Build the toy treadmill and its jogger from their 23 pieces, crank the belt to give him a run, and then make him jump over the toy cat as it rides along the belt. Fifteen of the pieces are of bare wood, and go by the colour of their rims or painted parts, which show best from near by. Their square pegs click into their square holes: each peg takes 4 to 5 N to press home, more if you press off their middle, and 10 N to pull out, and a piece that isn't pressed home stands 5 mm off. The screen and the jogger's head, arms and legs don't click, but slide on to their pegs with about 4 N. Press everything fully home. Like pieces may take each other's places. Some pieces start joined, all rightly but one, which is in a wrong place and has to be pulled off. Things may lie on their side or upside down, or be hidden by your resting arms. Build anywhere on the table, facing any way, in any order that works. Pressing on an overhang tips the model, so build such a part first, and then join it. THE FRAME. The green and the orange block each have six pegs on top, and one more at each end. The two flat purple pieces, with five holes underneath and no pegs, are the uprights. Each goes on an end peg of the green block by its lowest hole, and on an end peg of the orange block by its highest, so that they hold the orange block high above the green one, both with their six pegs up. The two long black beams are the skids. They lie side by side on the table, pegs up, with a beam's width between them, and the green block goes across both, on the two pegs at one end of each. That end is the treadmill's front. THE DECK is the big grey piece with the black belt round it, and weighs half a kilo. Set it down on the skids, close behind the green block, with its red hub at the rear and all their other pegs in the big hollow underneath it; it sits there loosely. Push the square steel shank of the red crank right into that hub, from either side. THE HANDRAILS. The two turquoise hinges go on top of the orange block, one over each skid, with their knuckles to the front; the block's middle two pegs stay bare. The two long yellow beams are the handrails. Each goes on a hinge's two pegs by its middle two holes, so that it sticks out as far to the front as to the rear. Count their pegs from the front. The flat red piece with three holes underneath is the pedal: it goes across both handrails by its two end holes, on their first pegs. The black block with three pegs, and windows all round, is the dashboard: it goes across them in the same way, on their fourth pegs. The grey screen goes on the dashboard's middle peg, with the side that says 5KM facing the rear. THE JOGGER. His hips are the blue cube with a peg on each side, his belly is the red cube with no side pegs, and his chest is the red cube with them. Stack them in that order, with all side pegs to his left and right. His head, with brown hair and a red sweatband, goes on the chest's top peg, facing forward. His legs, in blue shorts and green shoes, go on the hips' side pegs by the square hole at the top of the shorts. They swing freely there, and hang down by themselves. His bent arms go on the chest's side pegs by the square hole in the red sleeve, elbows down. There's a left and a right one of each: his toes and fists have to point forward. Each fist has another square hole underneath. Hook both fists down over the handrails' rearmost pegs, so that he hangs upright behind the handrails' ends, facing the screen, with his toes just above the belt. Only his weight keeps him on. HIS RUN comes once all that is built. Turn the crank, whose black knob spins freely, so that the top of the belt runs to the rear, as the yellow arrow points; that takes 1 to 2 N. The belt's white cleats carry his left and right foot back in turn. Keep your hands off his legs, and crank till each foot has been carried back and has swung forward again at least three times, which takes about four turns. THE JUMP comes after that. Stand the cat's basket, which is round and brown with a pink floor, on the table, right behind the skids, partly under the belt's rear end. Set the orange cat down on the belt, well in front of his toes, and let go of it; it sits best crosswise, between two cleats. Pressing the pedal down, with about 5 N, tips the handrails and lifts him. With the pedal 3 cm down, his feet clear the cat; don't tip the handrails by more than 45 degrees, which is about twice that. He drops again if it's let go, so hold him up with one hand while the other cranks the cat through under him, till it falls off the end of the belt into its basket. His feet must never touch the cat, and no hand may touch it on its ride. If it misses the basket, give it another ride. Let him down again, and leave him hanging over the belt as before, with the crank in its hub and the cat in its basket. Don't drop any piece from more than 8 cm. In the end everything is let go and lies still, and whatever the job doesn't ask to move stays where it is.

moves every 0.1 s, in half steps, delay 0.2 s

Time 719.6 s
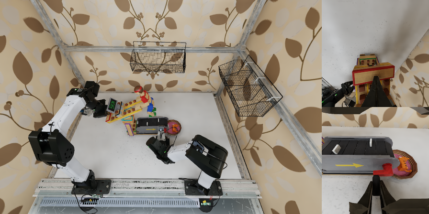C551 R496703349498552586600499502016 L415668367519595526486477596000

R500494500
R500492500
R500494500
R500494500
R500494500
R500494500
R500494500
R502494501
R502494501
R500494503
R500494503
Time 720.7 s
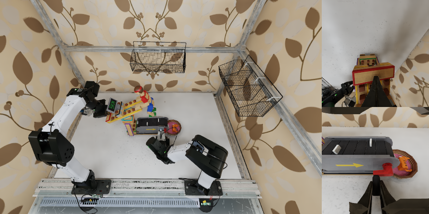C551 R496703348498552586600500502016 L415668367519595526486477596000

R500494503
R500494503
R500494503
R500494503
R502494504
R502494504
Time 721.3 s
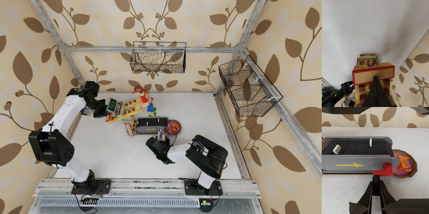C551 R496703348499551586600500502016 L415668367519595526486477596000

R500496503
R500496503
R500496503
R502496504
R502496504
R500496503 L502488501503500500500
R500496503 L502476504506500499500
R500496503 L503468507
R500496503 L503462507506500499500
R502496504 L503462507
R500496503 L502468504
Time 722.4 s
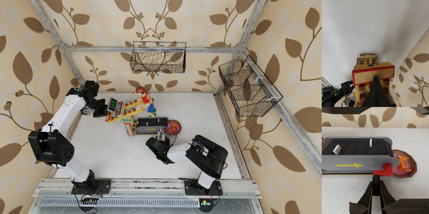C551 R496702348499551586600500502016 L415665367519595527486476596000

R500496503 L503474502
R500496503 L504478501
L507484500
L507486500
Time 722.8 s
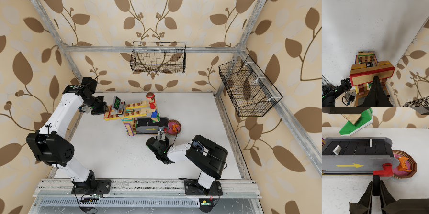C551 R496702348499551586600500501016 L415659368520593530486473595000

R500498503 L509488501
L509490501
L507486500
L503482500
